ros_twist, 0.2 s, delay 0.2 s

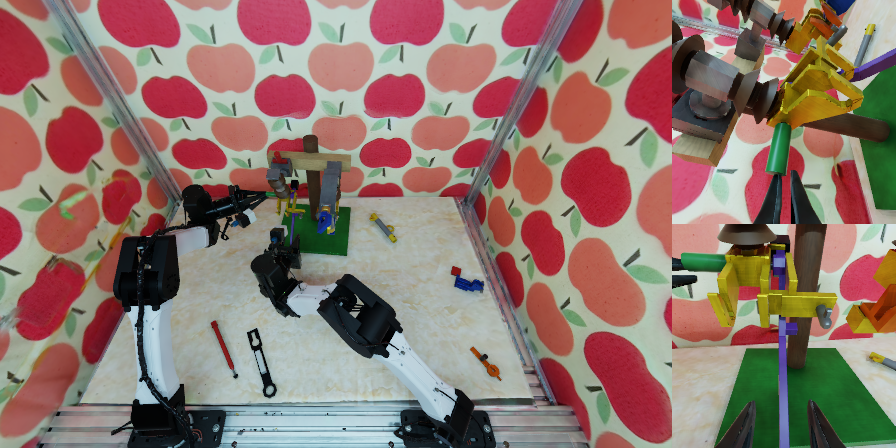R 459 84 119, 98 -17 -6, -17 -98 4, 39. L 561 169 199, 38 -92 5, -17 -13 -98, 8. Camera -59 -56 798, 65 0 -76, 0 -100 0

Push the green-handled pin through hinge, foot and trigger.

right_twist: {linear: {x: 0.000, y: 0.000, z: 0.000}, angular: {x: 0.00, y: 0.00, z: 0.00}}
right_gripper: {position: 0.040}
left_twist: {linear: {x: -0.002, y: -0.001, z: 0.002}, angular: {x: 0.00, y: 0.00, z: 0.00}}
left_gripper: {position: 0.008}
